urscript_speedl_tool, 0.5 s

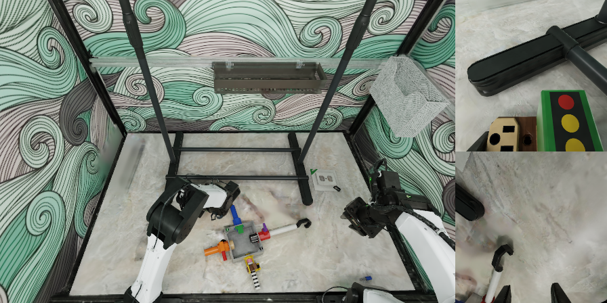R 394 702 284, -8 97 24, 58 24 -78, 31. L -151 828 424, -75 49 45, 50 -2 87, 58. Camera 844, 1 78 63, 100 -1 0

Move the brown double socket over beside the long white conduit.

speedl(in_tool([0.000, 0.000, 0.000, 0.00, 0.00, 0.00]), a=5) # right
rq_move(172) # right
speedl(in_tool([0.060, 0.013, -0.065, -0.21, 0.00, 0.11]), a=5) # left
rq_move(211) # left
